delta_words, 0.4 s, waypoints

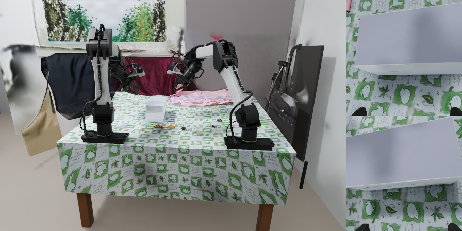R 13 289 1300, -65 75 -9, 10 20 98, 69. L -199 288 1275, 66 74 13, -3 21 -98, 73. Camera 440, 0 32 95, 100 0 0

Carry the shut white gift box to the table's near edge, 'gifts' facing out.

R left 10 up 1 near 4 tipnear 1 ccw 2 tipleft 2 open 1 L right 7 up 5 near 1 tipnear 1 cw 1 tipright 2 close 1
